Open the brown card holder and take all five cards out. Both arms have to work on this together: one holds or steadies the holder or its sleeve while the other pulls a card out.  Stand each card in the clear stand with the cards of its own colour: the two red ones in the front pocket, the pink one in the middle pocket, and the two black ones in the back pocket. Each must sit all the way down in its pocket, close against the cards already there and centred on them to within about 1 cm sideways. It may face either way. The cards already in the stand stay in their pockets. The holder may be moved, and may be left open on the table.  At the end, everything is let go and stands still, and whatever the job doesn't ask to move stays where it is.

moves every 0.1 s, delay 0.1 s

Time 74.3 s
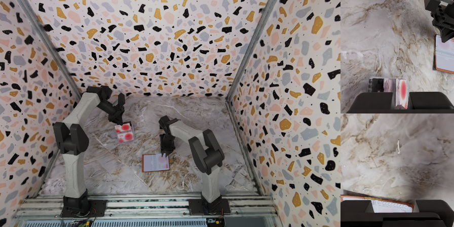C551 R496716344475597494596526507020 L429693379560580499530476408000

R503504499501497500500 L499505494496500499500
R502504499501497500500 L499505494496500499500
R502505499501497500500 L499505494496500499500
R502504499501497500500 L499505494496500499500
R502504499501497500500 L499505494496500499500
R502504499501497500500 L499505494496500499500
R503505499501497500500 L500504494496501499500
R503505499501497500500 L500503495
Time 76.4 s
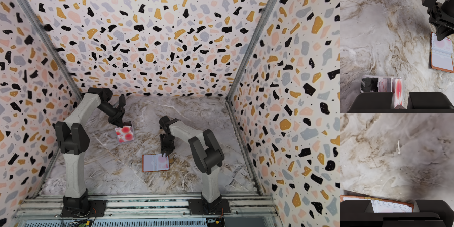C551 R495716344474596494596526507020 L429695376560580494529471409000

R489493499500497510500 L500498502
R490493498500497510500 L500498502
R490492499500497510500 L500498502
R488492499500498510500 L500498502
R486491499501497511500 L500498502
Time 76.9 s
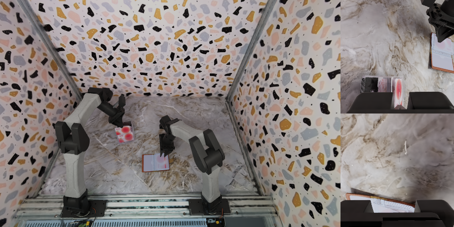C551 R493716344467594492594533507021 L429695376560580494529471409000

R487491499501497510500 L500498502
R490491499501498508500 L500498502
R493490499501498507500 L500498502
R495491499501498505500 L500498502
R496491498501498504500 L500498502
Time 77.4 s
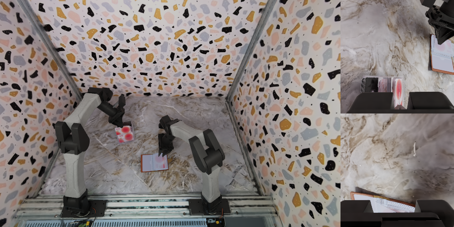C551 R490715344461592492592539508021 L429695376560580494529471409000

R498492498501498503500
R500492496
R500500500500500500500
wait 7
R500498498 L501505498499499500500
R500497495500499501500 L502510497497499500500
R499496493 L503515496496499499500
R499495491499498502500 L503519495494499499500
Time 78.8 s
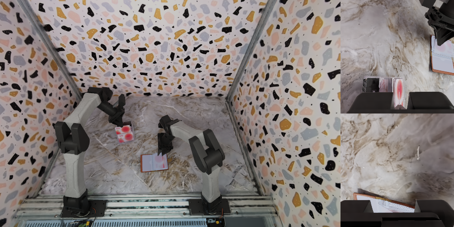C551 R489715345459591494591541508021 L429694376560579495529472409000

R498492491 L503522494493499498500
R496489491 L503523494494498498500
R495485491 L503524493494499498500
R494482491 L503523493494499499500
R492477490 L503520495495499499500
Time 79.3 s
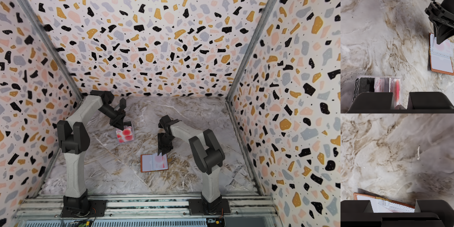C551 R489715345459591494591541509021 L430700374562578490529466411000

R491473490 L503522494495499498500
R488468491500498499500 L503524493494499498500
R488464493500500497500 L503524493493499498500
R482466493500501495514 L503519495495499499500
R478473490499501493514 L502514496497499499500
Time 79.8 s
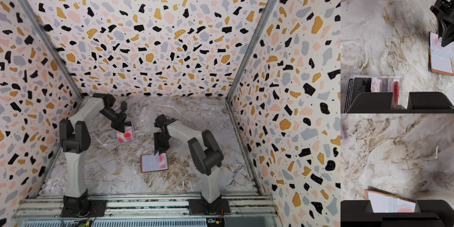C551 R483711344459591494590542512025 L430705372563576486528461412000

R477481488497502493521 L501510497
R480490488496502493514 L501508498
R487494489495503493507 L501507498
R495493492496503493500 L501507498
R496493494497503495500 L501507498
